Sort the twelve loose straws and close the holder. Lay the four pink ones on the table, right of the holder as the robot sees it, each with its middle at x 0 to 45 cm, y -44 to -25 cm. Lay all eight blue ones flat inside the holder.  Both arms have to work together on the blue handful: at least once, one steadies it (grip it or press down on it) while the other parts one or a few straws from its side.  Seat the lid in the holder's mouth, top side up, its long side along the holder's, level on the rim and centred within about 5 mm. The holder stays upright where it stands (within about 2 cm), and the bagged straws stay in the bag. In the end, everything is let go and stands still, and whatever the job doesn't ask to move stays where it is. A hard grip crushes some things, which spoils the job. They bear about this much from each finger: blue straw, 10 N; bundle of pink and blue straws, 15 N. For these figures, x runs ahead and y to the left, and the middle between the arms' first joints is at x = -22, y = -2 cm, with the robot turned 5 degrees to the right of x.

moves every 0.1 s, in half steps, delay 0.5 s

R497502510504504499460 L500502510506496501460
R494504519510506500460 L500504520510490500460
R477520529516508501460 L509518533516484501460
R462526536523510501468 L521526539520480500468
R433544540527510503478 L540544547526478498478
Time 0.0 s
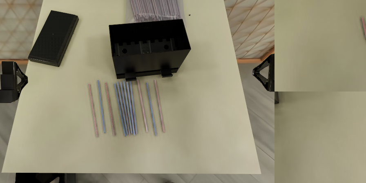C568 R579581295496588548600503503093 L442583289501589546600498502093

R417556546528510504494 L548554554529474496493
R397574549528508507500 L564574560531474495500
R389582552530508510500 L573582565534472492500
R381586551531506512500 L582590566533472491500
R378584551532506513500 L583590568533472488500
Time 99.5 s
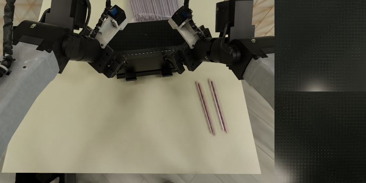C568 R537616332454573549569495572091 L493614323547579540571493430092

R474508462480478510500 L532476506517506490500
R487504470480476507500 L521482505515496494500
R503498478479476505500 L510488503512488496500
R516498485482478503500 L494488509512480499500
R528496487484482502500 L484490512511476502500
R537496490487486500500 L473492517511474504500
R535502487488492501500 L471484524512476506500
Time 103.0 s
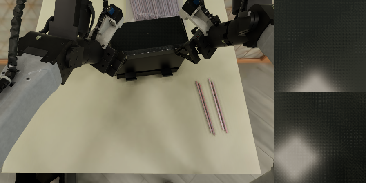C568 R543614337448578536559501581091 L491614326539577551581499441092

R496504501 L506502508497506500500
R496504501 L505504504
R498504501 L504504499
L503502498
hold
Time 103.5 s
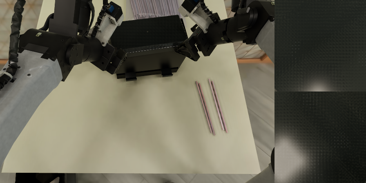C568 R543614338448578536559501581091 L491614328538577551581499441092

hold
hold
hold
R500500503
R499500506
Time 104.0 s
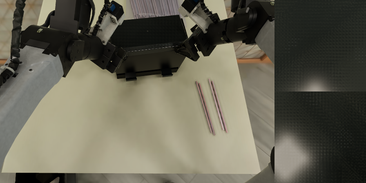C568 R543614339448578536560502580091 L492614329540577550579499439092

R498500504
R498500504
R501498504 L500500503
R501498504 L499500506
R501498504 L499500508
R501498504 L499500508
R501498504 L499500506
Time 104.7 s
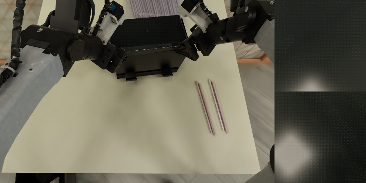C568 R543614339448578535559503580091 L492614329540577549579498439092

R502498503
hold
hold
hold
hold
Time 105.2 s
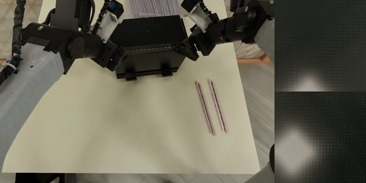C568 R543614339448578535559503580091 L492614330540577550579498439092

hold
hold
hold
hold
hold
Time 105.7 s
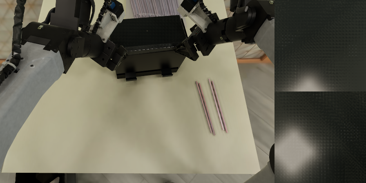C568 R543614339448578535559503580091 L492614330540577550579498439092

L506500501
L511500502
R500498500 L518500501
L524500502
R500500497 L527500503
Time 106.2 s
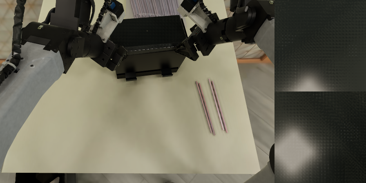C568 R543614339449578535559503580091 L492614330540577550579498439092

R499500496 L531500502
R499500496 L526502501
R499500496 L522502503
R499500496 L520502503
R498500494 L518500501
R498500494 L514500499
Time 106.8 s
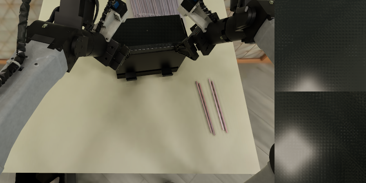C568 R543614339449578536560502580091 L494614331541577549578498438092

R500500493 L514500499
R500500493 L514500499
R498500494 L514500499
R498496494 L510500500
R498496494
